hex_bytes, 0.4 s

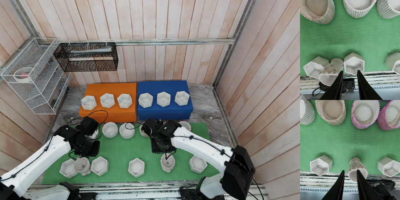R 47 750 315, -1 98 20, 100 0 9, 30. L -292 768 303, 2 99 12, 100 -1 -4, 30. Camera 885, -1 77 64, 100 1 0

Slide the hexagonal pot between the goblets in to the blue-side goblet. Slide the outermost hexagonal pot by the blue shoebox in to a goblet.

78DA517F48177FB7CAAAA7C29C48518087F9819AA8
